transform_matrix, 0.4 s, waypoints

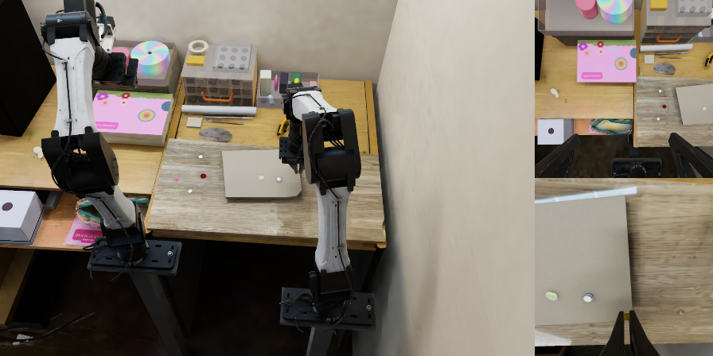R 332 -82 60, -1 -2 -100, 24 -97 1, 7. L 258 343 315, 44 11 -89, 22 -98 -1, 95. Camera -445 -221 1056, 58 17 -80, 28 -96 0
right matrix: 0.970 0.243 -0.010 0.332 0.243 -0.970 -0.015 -0.082 -0.013 0.012 -1.000 0.060; gripper: 0.007
left matrix: 0.872 0.217 0.439 0.258 0.190 -0.976 0.106 0.343 0.452 -0.009 -0.892 0.315; gripper: 0.095

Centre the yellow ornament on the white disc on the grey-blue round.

right matrix: 0.978 0.208 -0.005 0.316 0.208 -0.978 -0.006 -0.036 -0.006 0.005 -1.000 0.051; gripper: 0.000
left matrix: 0.871 0.217 0.440 0.258 0.190 -0.976 0.106 0.343 0.452 -0.008 -0.892 0.315
